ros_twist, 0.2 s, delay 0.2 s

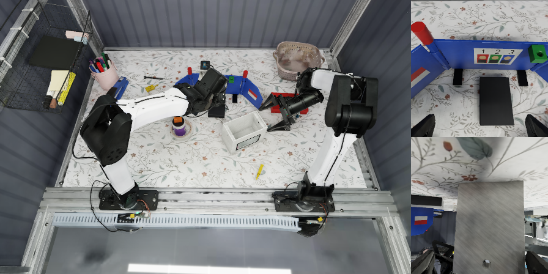R 287 -190 87, -19 82 -54, -97 -24 -3, 90. L 367 34 140, 73 -8 -68, -7 -100 3, 90. Camera -196 23 840, 47 2 -88, 1 -100 -1

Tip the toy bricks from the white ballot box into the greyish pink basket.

right_twist: {linear: {x: 0.011, y: 0.000, z: -0.001}, angular: {x: 0.00, y: -0.02, z: 0.16}}
right_gripper: {position: 0.091}
left_twist: {linear: {x: -0.042, y: 0.241, z: 0.016}, angular: {x: 0.03, y: 0.37, z: 0.08}}
left_gripper: {position: 0.091}
